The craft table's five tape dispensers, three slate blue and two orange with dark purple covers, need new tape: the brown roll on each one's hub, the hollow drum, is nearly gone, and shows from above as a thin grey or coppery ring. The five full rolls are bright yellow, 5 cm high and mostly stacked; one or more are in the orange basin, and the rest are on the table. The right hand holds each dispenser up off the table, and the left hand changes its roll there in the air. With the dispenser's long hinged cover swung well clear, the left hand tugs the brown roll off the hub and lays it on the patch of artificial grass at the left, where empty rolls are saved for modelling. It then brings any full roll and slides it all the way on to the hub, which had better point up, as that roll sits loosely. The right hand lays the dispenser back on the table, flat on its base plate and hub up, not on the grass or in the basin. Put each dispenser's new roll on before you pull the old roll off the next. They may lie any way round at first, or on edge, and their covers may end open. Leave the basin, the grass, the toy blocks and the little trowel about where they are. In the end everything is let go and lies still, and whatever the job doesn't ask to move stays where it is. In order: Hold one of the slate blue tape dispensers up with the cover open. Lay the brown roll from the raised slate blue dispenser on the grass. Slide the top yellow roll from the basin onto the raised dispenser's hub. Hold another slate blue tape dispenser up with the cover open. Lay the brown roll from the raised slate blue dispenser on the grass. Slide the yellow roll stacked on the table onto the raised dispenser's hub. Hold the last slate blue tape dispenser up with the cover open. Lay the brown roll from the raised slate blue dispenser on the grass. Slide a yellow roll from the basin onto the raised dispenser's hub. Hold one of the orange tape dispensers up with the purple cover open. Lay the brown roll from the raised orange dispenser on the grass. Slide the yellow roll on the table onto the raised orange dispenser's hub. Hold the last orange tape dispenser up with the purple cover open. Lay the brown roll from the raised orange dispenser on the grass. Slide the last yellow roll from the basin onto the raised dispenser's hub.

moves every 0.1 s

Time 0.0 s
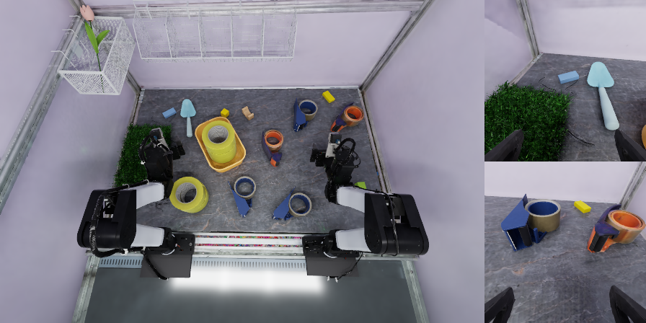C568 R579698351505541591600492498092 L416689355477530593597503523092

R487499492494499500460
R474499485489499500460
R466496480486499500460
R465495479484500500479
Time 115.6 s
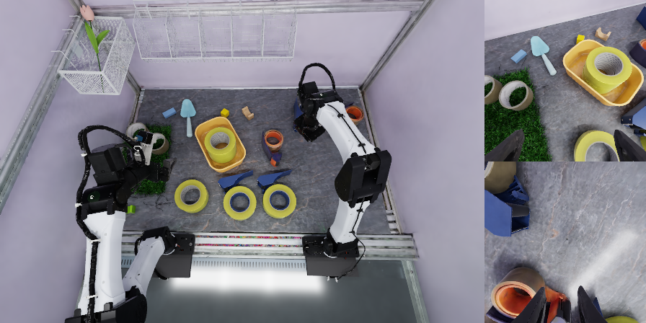C568 R556690357508599512561505421031 L430658322525565572594500467091

R519508546510489488500
R520508548511489487500
R521508550511489487500
R519507548511490487500
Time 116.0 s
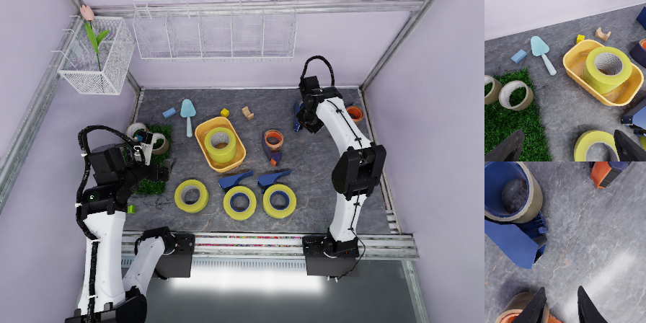C568 R562692368517596522569504428031 L430658322525565572594500467091

R520507551512489487500
R519507550512489487500
R518506549511490488500
R514505538509493491500
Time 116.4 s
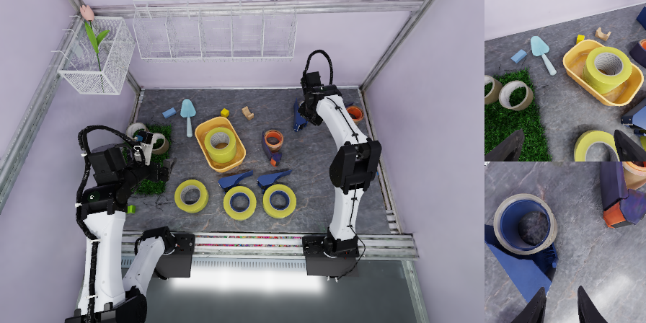C568 R567693379524592531577502436031 L430658322525565572594500467091

R511505534508494492500
R510504530508494492500
R510505531508495493500
R510506529507496494500
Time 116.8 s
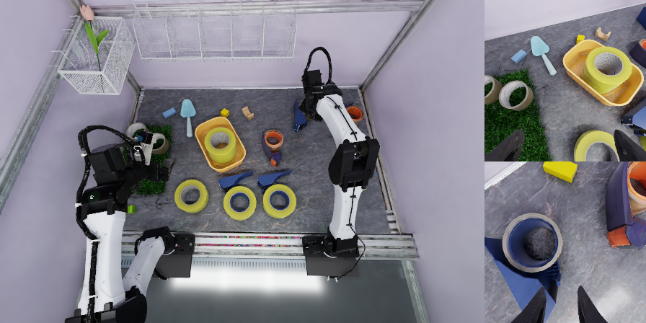C568 R569693385528589537580500440031 L430658322525565572594500467091

R509506527507497495500
R507505525506497495500
R506505523506497495500
R506505523506497496500
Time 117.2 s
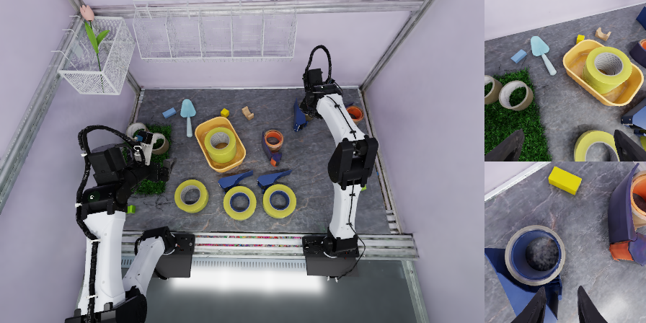C568 R571693389529587540582498443031 L430659322525565572594500467091

R507506522506498496500
R506505520505499497500
R505505518505499497500
R504505515505500498500
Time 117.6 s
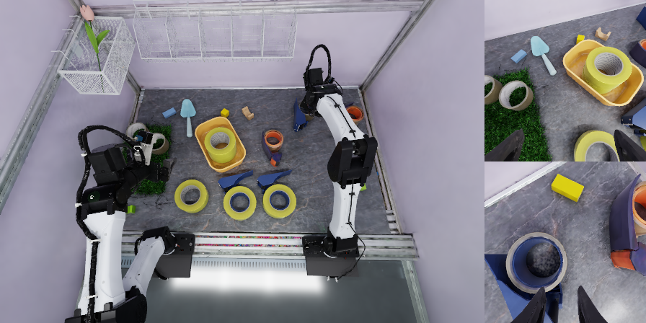C568 R572693391530586542583498445031 L430659322525565572594500467091

R503505513504500499500
R503506512504500499500
R503507511503500499500
R503507509
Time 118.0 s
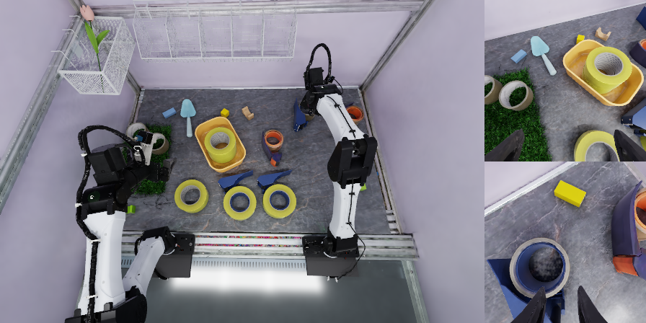C568 R572693393531584544584499445031 L430659322525565572594500467091

R502507506
R501504503
hold
hold
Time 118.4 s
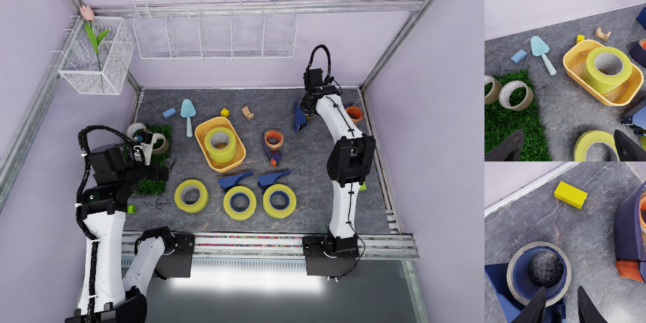C568 R573695394531584545583498445031 L430659322525565572594500467091

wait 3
R504503501
R508506503
R509515505
R508522506
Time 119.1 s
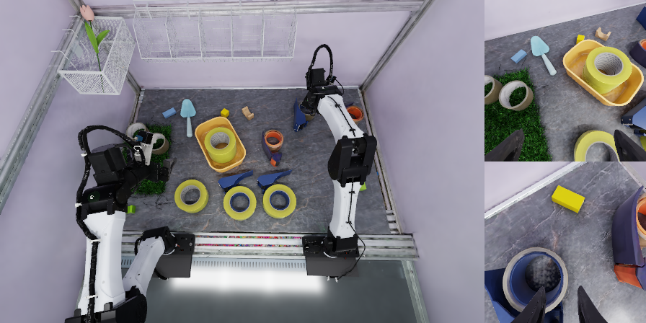C568 R575696395532583546583499444031 L430659322525565572594500467091

R504527505
R500523503
R499520502
R499515503
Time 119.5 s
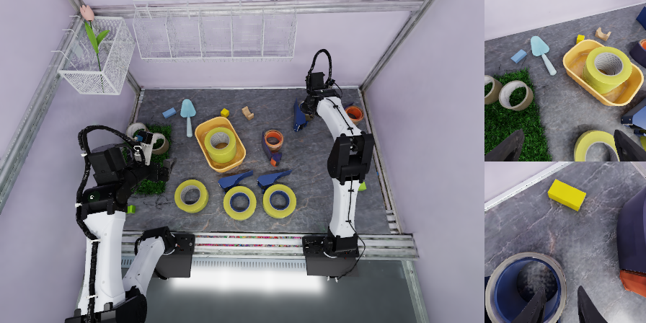C568 R577701396532583545583498444031 L430659322525565572594500467091

R499515502
R500517502
R500518501
R500518500
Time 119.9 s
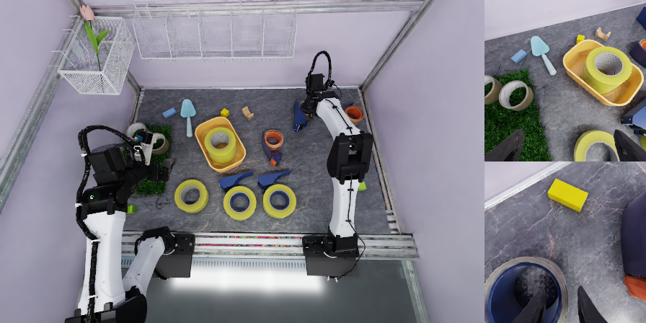C568 R577704398533583546583498444031 L430659322525565572594500467091

R499518500
R498514500
R498511499
R497509498
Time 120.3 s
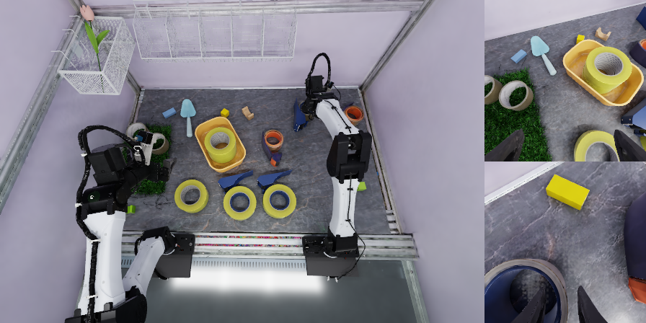C568 R578706398533583546583498444031 L430659322525565572594500467091

R497507498
R498508498
R498508498
R498507498
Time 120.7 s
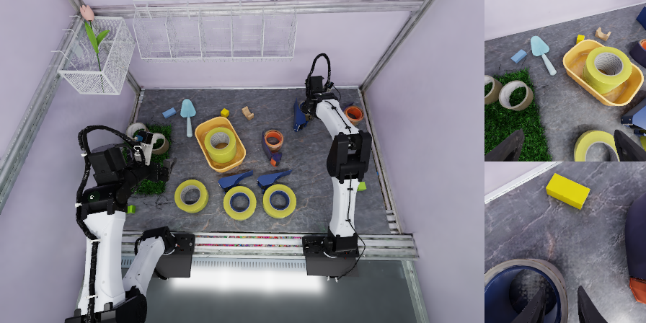C568 R578707398532583545583498444031 L430659322525565572594500467091

R498505498
R498504499
R498502500
hold
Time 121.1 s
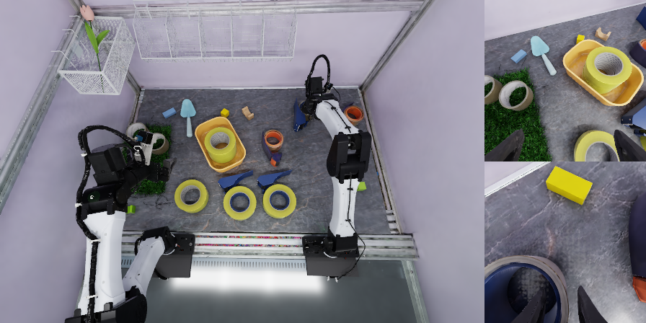C568 R577708397531584545583498445031 L430659322525565572594500467091

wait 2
R500498500
R500498500
R500498500
R500498500
R500498500
R500498500
R500498500501500500469
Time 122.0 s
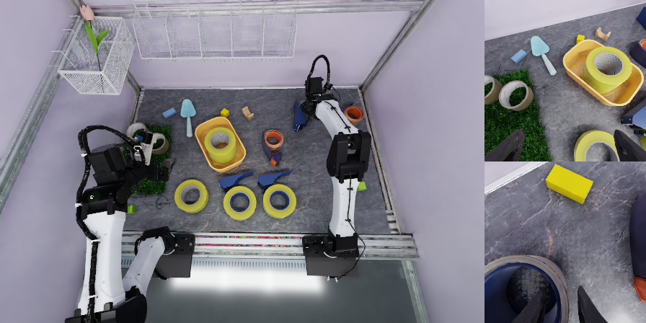C568 R577708398531584545583499445023 L430659322525565572594500467091

R500498500501500500469
R500499500500500500486
R500500499500500500486
R500500499500500500486
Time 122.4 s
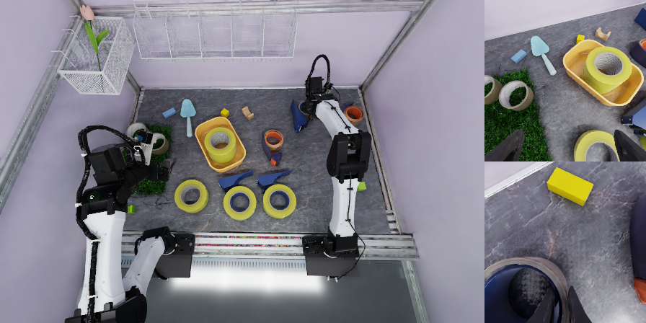C568 R577708398531584545584499445014 L430659322525565572594500467091

R500476498
R500453498
R500449484
R501449473502500499488
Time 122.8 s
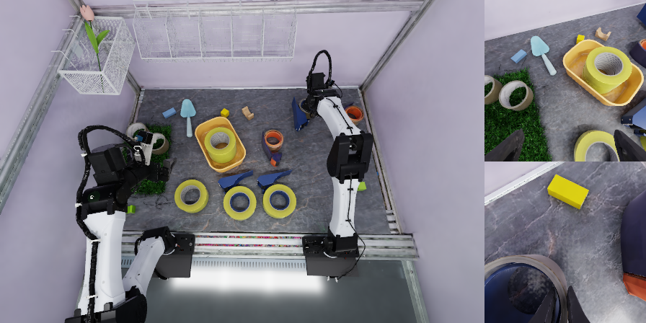C568 R577703395531585543584497445012 L430659322525565572594500467091

R501458462502499499488
R502464459504499498488
R502466463507499498490
R501470465509499497490
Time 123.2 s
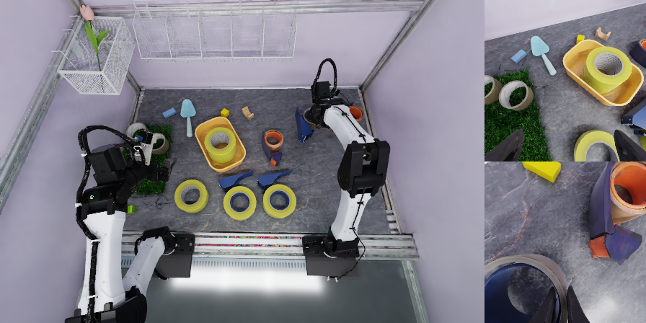C568 R579699378532587538584493446012 L430659322525565572594500467091

R499470482510499498490
R498469484511499497490
R498470482511499497490
R499473470510499496490
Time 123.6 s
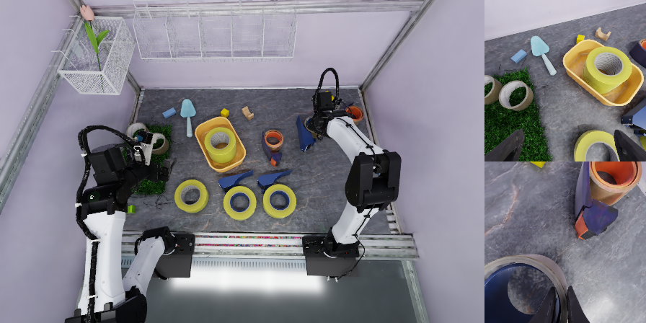C568 R579698367532586540584493447012 L430659322525565572594500467091

R499472479509499497490
R500472481510499497490
R500473479510499497490
R501477468509499496490
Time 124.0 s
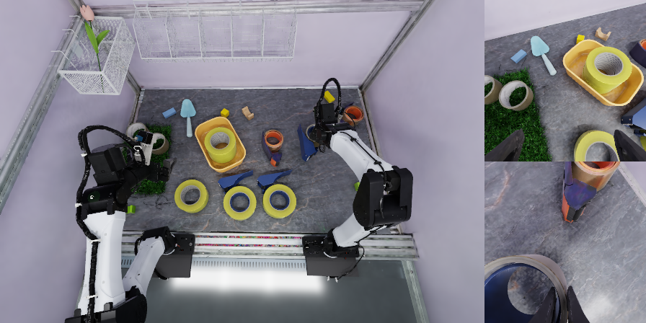C568 R579696355533585542585492448012 L430659322525565572594500467091

R500477478508499497490
R500476480509499497490
R501477478509500497490
R502480467508499496490
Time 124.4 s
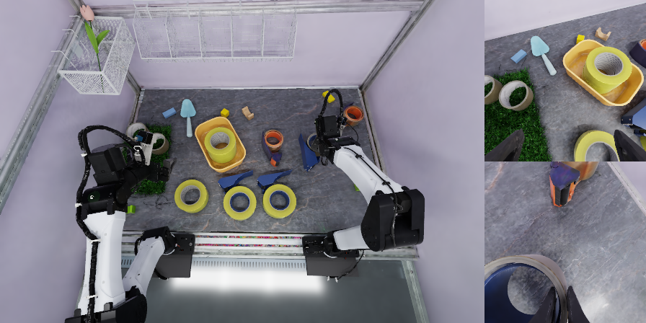C568 R579695344534583544586492449012 L430659322525565572594500467091

R501480476507500497490
R502480477507500497490
R502483473506500496490
R502486462505500496490
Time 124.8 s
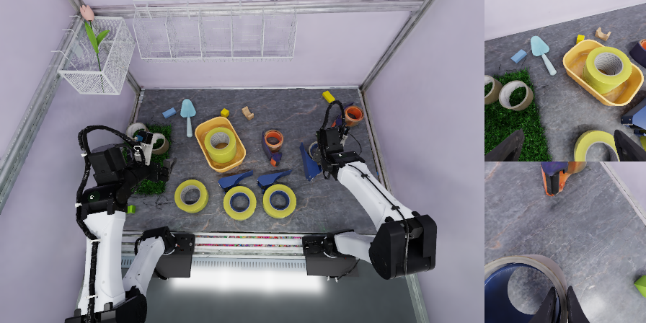C568 R578693334534581547587492451012 L430659322525565572594500467091

R502485472505501497490
R504497477504502499490
R505510479502502502490
R504511483
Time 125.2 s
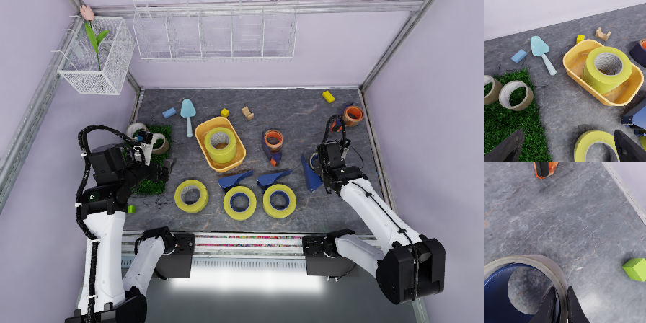C568 R579696323535582546587490452012 L430659322525565572594500467091

R502515495502502505490
R500519508504502508490
R499520511504502507490
R498517511504501506490
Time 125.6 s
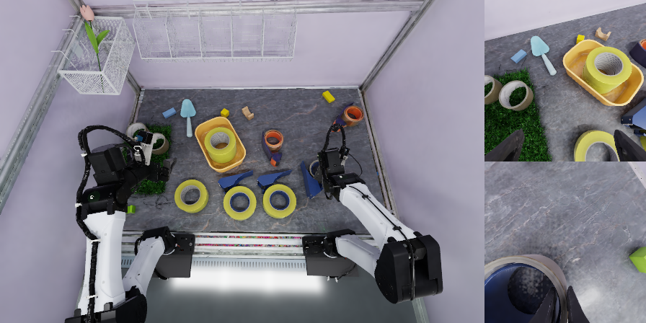C568 R580705320532585542587491451012 L430659322525565572594500467091

R495508514506500504490
R496505515507500503490
R497502513506500502490
R499502509504501501490
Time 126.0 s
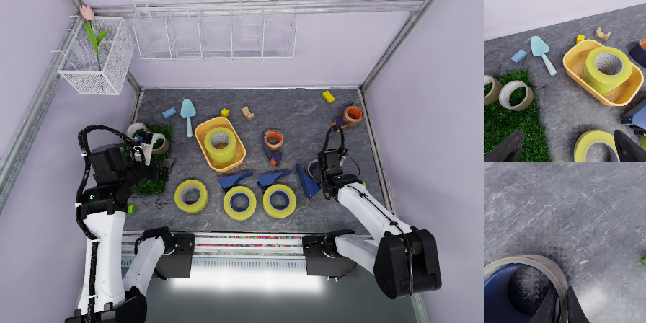C568 R579707322530585544588495452012 L430659322525565572594500467091

R499501508504501501490
R500501507504501501490
R500501507504501501490
R500501507504501501490
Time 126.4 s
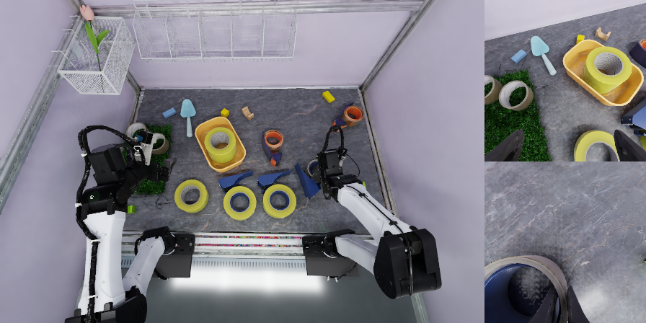C568 R579707322529584545588495452012 L430659322525565572594500467091

R500500507503502501521
R500500506503502501521
R500500506503502501517
R501497504
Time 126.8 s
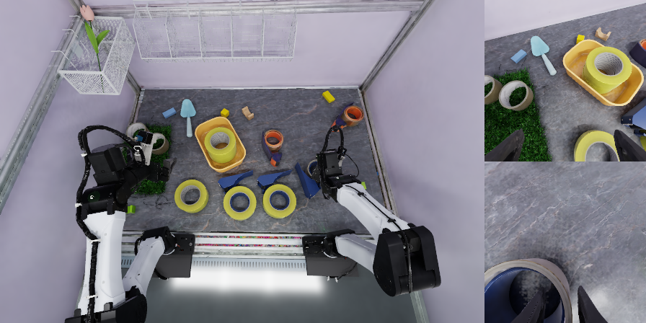C568 R579708323529584547587497452031 L430659322525565572594500467091

R501497502
R501498501
R497482495
R495466491
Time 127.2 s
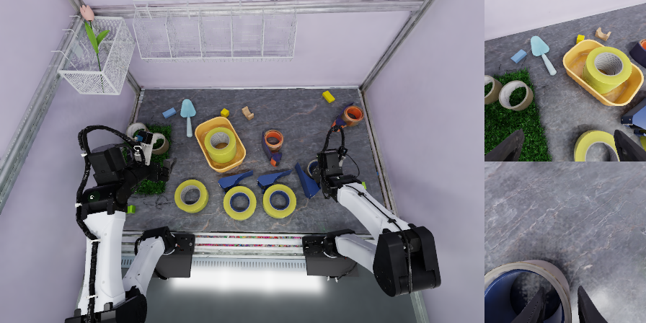C568 R579707323529584547587497450031 L430659322525565572594500467091

R493447489
R492435488
R496455486497500498500
R501480484494500497500
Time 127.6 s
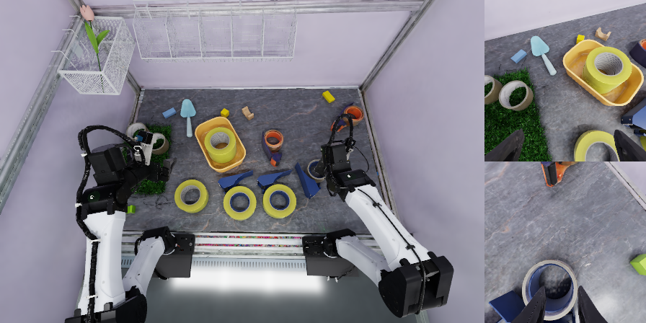C568 R576689324527581552587503450031 L430659322525565572594500467091

R504500483493500496500
R503502487494500497500
R502500492497500497500
R501499494498499497500
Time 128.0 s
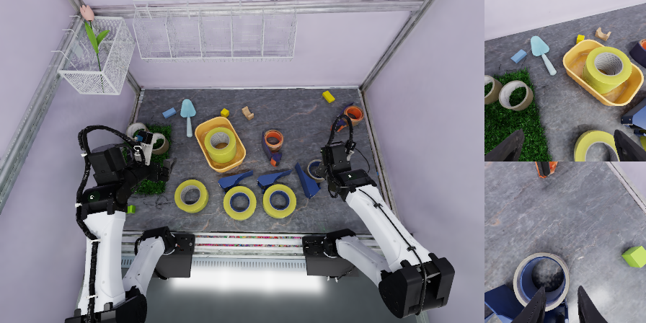C568 R577690321529583547586498450031 L430659322525565572594500467091

R500498496
R500497498
R500497500
R500497501
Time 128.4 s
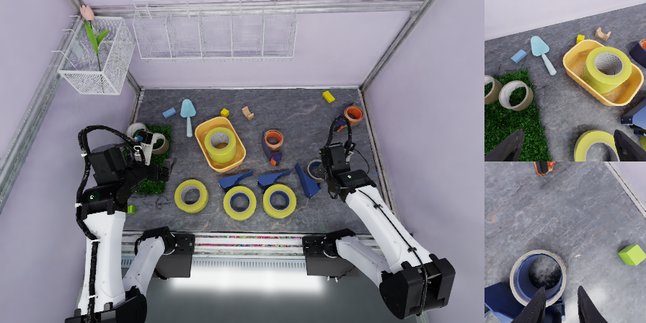C568 R577690320530583546587496450031 L430659322525565572594500467091

R500498502
R499498502
R499498502
R499498502
R500498502
R500498502
R499498502
R500498502
R500499501
hold
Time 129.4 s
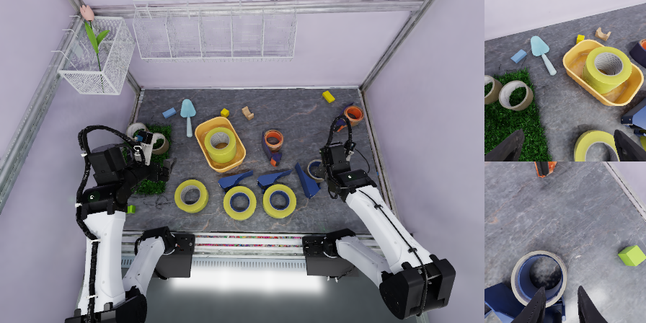C568 R577689320530583547587497450031 L430659322525565572594500467091

hold
R493501503495494501492
R485502505489488502492
R479504506484483502495
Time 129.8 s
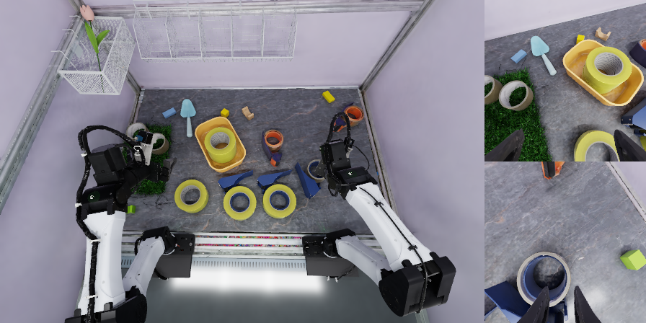C568 R575687322528584547589496455024 L430659322525565572594500467091

R476510503480480502500
R475513498478479502500
R474514496477478503500
R473513496477477503500
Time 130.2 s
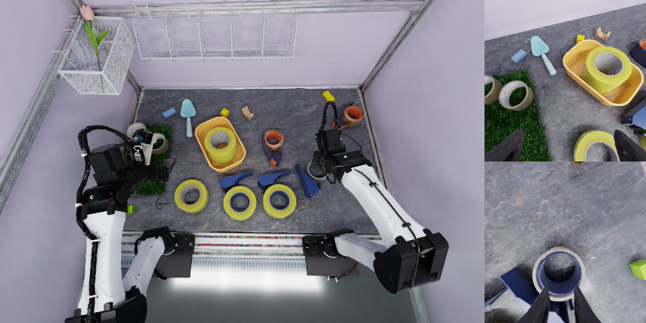C568 R569688326519591536596491474024 L430659322525565572594500467091

R473513495477477503500
R473513494477476503500
R473512493476477503500
R473512492476477503500
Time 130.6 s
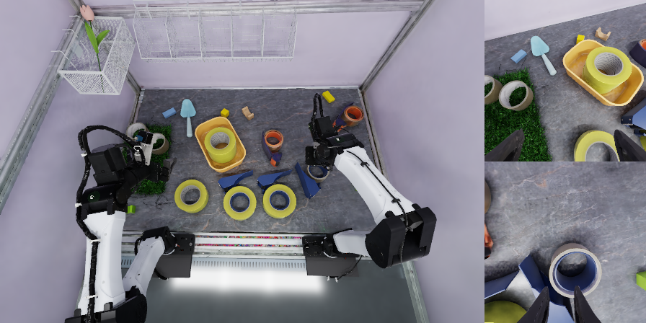C568 R562689328511597523599490496024 L430659322525565572594500467091

R473512491476477503500
R476512489476478503500
R479511487478481503500
R482510486480484502500
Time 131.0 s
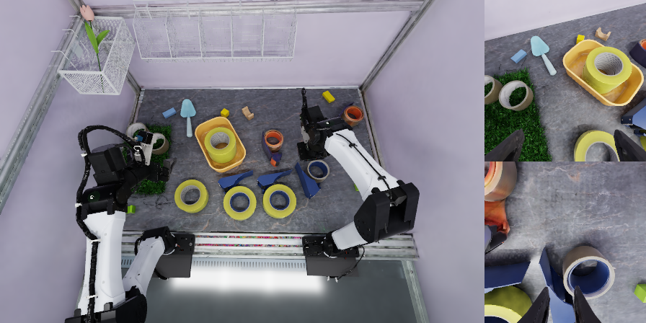C568 R556690331506599510598492517024 L430659322525565572594500467091

R488509484484488502500
R489509485485490502500
R490509486485491502500
R488509488485491502500
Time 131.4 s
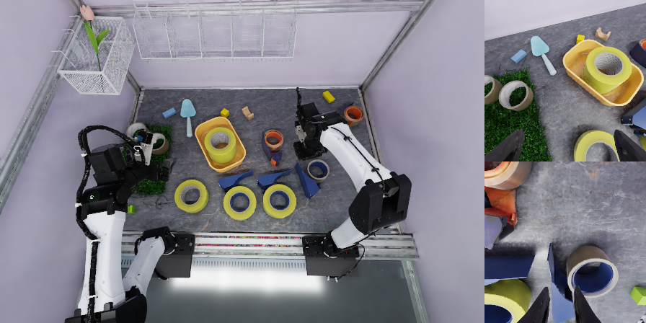C568 R554690331505600503596494527024 L430659322525565572594500467091

R487510488485491502500
R488509487485491501500
R491508486487493501500
R494508485489496501500
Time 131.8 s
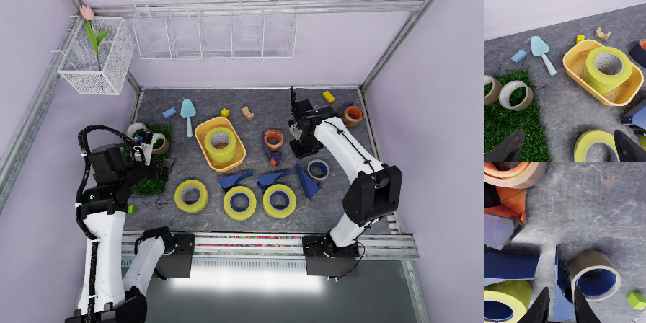C568 R551690332505600498594496535024 L430659322525565572594500467091

R497508484490498501500
R497508486491499501500
R497508487491499501500
R497507487491499502500
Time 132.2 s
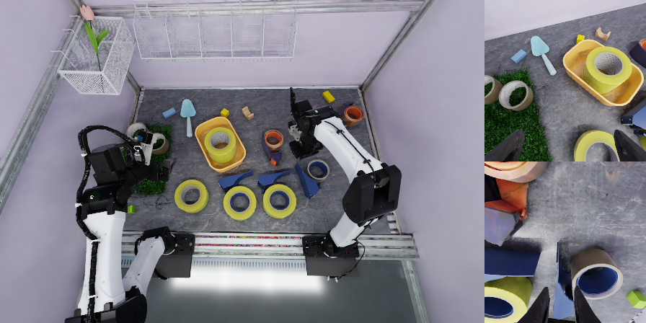C568 R551691330505600494593498536024 L430659322525565572594500467091

R497506489493500501500
R498504492495500501500
R499501496
R499501498
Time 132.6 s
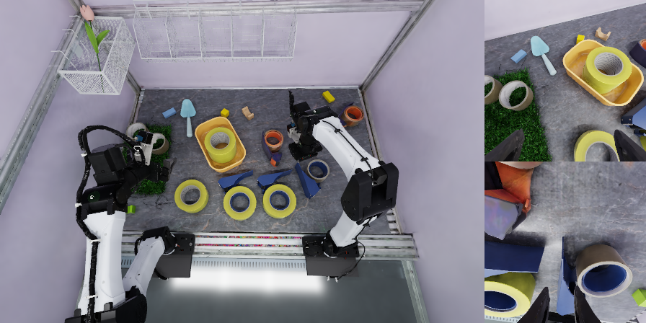C568 R550692328503599489593501536024 L430659322525565572594500467091

hold
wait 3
R497504500500497500500
R494509499500495500500
R495518499500495500500
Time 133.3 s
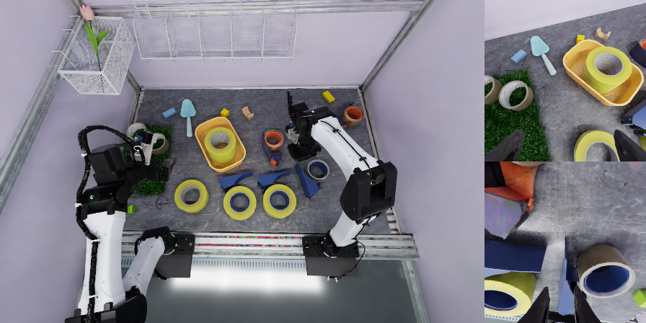C568 R549692327504599489592501538024 L430659322525565572594500467091

R498526499500497500500
R501531499
R502529500
R501524502
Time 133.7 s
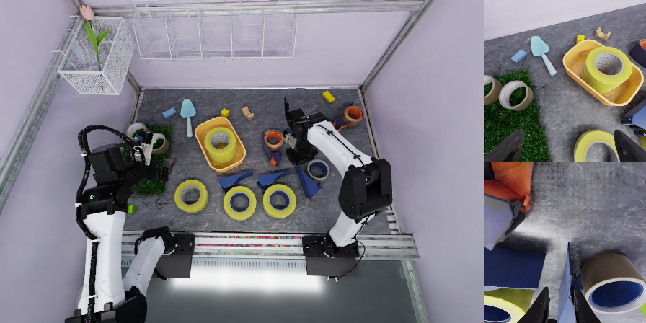C568 R549700326504599487592501540024 L430659322525565572594500467091

R501516503
R501514503
R501514501
R502516499
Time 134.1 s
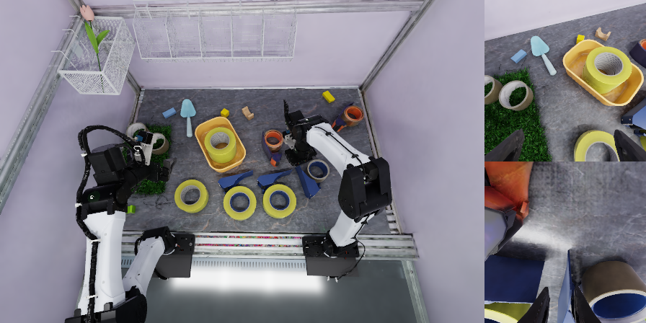C568 R548702327504599489592501540024 L430659322525565572594500467091

R502517498
R502516499
R502515499
R502512499
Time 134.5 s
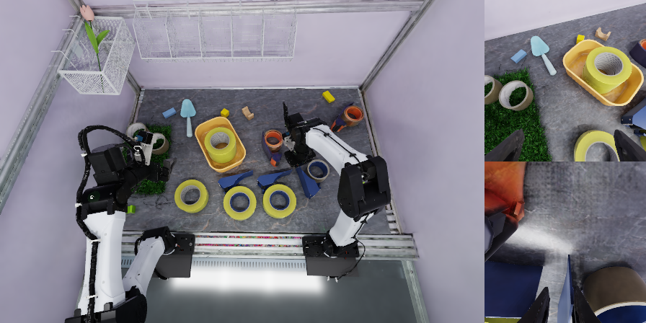C568 R549706327504599489592501540024 L430659322525565572594500467091

R502509499
R502507499
R502506499
R502506498
